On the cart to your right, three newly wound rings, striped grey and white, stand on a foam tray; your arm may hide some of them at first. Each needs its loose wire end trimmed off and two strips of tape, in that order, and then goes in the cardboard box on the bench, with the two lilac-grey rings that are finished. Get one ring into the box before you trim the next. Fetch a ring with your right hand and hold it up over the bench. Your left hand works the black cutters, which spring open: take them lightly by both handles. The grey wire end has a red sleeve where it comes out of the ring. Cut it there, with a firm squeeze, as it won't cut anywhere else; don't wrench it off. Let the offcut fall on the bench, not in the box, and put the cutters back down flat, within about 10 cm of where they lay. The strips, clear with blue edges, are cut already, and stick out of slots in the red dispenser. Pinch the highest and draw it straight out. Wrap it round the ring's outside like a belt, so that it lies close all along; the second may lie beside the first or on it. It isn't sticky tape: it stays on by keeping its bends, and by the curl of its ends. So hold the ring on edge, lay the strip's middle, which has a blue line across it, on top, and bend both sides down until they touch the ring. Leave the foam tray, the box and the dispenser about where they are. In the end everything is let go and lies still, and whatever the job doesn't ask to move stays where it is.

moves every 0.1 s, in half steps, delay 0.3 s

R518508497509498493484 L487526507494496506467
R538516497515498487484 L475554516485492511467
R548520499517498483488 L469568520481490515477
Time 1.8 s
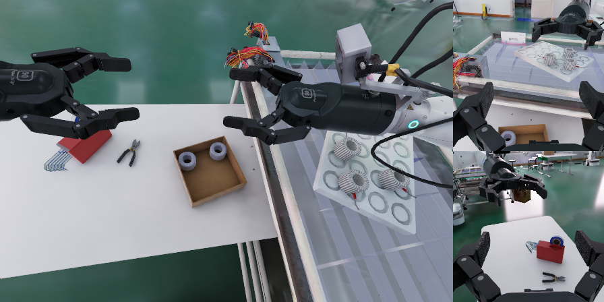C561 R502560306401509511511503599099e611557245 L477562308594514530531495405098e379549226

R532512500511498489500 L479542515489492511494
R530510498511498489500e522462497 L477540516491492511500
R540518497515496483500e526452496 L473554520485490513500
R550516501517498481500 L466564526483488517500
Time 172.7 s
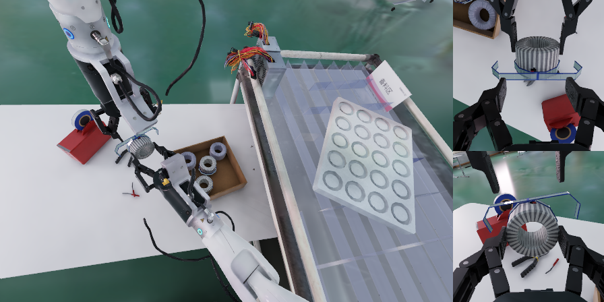C561 R457633319433513573574516565062e559593206 L455624324500600500426500433071e428509284

L502546496
R498494502 L502546496
R498494502 L502526498502498500493
R498488502 L500510498500500502492
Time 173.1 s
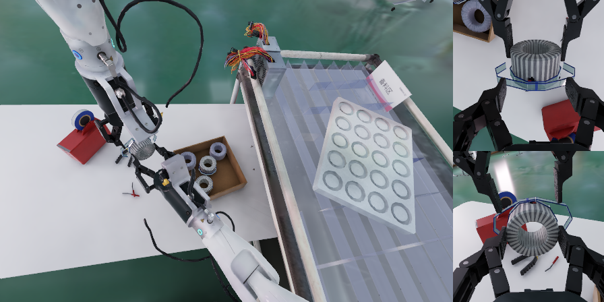C561 R457634319433514573574516565062e559593206 L455632323500600500426500433071e427513284

R498488502 L498504498500500500494
R498490502
R498490502
R498490502
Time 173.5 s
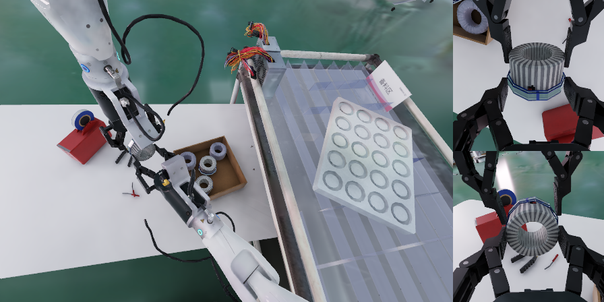C561 R457635319433514573575516565062e559593206 L455636323500600501426500433068e427516284

R498492502 L500502498500500502510
R498492502 L500502498500500502510
R500496502 L500502498500500500507
R504536494492500493490
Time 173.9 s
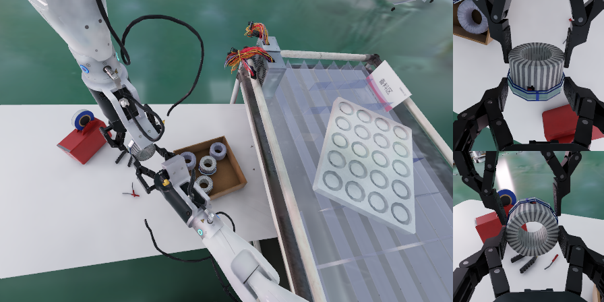C561 R457635319433514573575516565062e559594206 L455636323500600501426501432069e426516284

R504530494494500496490
R502514496
R502510498
R502504498 L498470504
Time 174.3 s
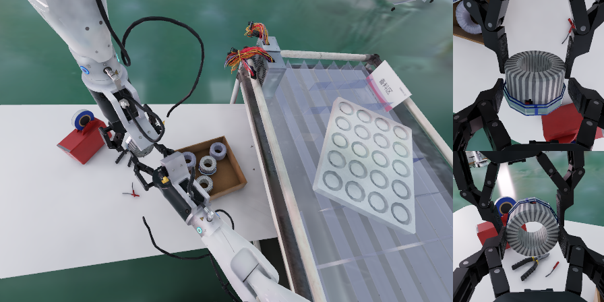C561 R457632320433512573574516565062e558594206 L455637323500600501426500432077e426516284

L494442506
L493432510
L476440506498488498500
L458444503498478494500
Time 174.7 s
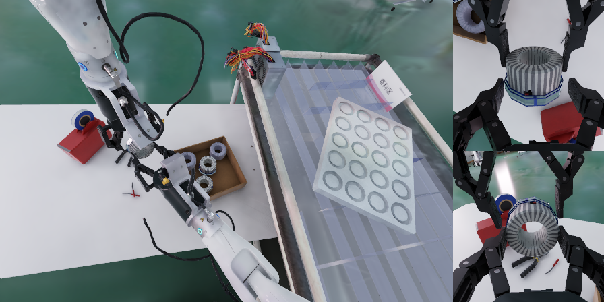C561 R457633320433513573574516565062e559594206 L455633323500600501426500432077e426514284

L464462502498482496500
L460478499498478494500
L454484495499472492500e457484481
R507502509505492486490 L436484498499466492500e453482479
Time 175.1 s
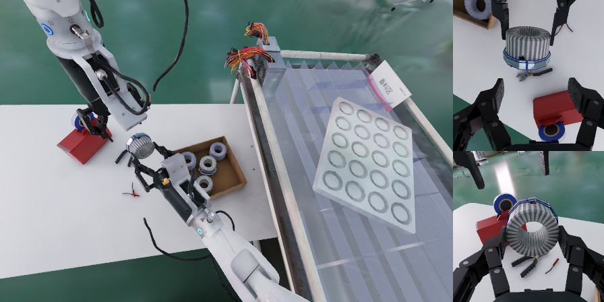C561 R457633320433513573574516565062e559594206 L449622324502600500433501426077e422507282

R517502517512482475490 L442486500499466492500
R526502524516478471490 L442486500497466492500
R530506524516476469490 L442486496495466492500
R528506524516476469490 L442486496495466492500
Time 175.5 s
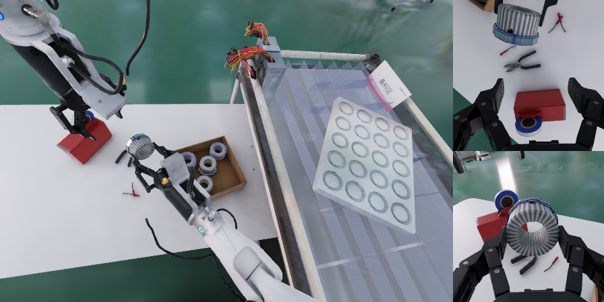C561 R457634320431515571572511568062e563593209 L439619324507600500449503414077e414505279

R530504526518476471490e570466587 L444488494495468492500
R531504522518474473490 L444488496495466492500
R531502522520472471490 L444488494495466492500
R532504524518474473490 L470492496496480496500
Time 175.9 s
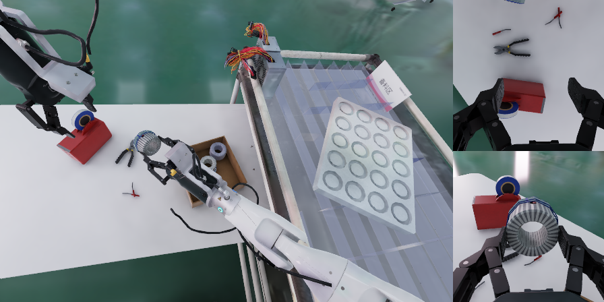C561 R462634324423523560560490580062e579588226 L426616323513599499472503404077e410505276

R534502524518474473490e537446575 L496496498498494498500e515502509
R535502520518474475490e528446566 L506498498
R533504518524470472490
R535506516518472475490
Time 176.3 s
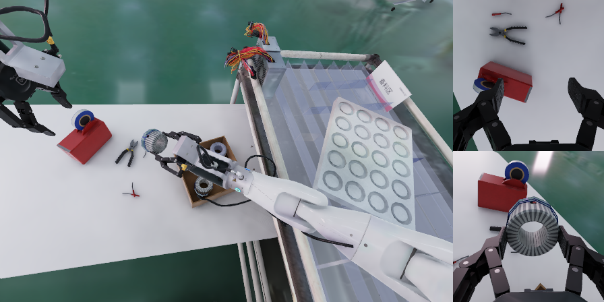C561 R466635326418532547540473588062e590578244 L418614323517599499490501401077e410507277

R535502516518474475490
R537504511518474475490
R537504511518474475490
R542506509516474475490
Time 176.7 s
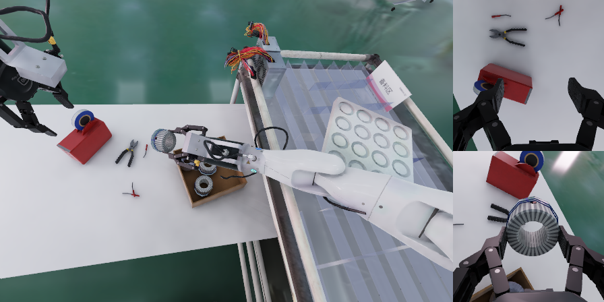C561 R473637328416542535515456589062e594567258 L418614323517599499490500401077e411507277

R540506505516474475490
R542508503514474473490
R544510501514474473490
R544508499514474471490
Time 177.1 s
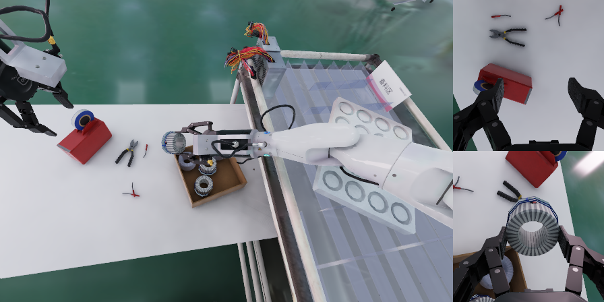C561 R480639328419553524489446584062e595555267 L418614323517599499490500401077e411507277

R542510495512476471490
R543508493510476471490
R545510491508478468490 Le508496505
R543510489508478466490 Le510494505
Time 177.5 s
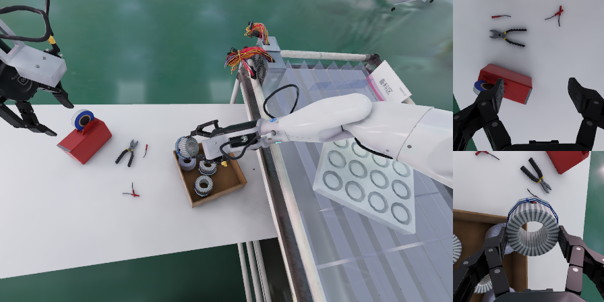C561 R490642327428568515463445575062e594544274 L418614323517599499490500401077e410507277

R543510489508478466490e474450528
R545512491506480466490e466452528
R549514489506480464490
R547514489505482462490
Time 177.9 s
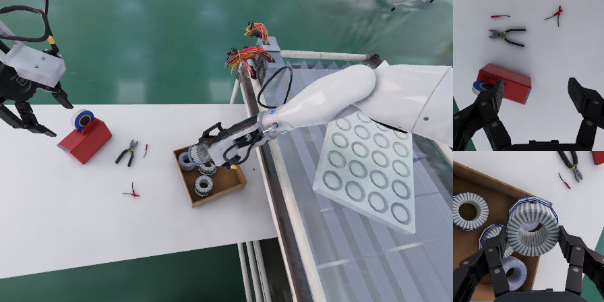C561 R500646323444582508441453566062e591532281 L418614322517599498490500401077e411506277

R545514493504482464490
R542514495504482466490
R538512495502486470490
R528508496501488478490
